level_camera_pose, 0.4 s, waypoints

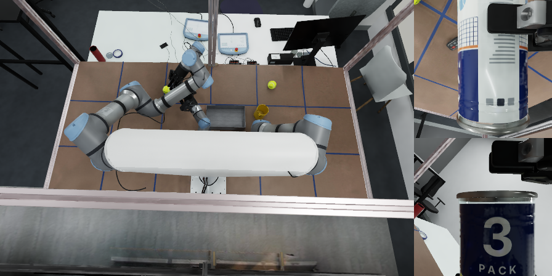R -173 1264 748, -50 -7 86, 66 -68 33, 73. L -235 1166 698, -62 67 -42, 55 -1 -83, 23. Camera 1581, 0 96 29, 100 0 0
R457816437450493586566432533073 L441792425438567458555499417023

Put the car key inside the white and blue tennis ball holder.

R457816437450493586566432533032 L414786422446576463573520435062
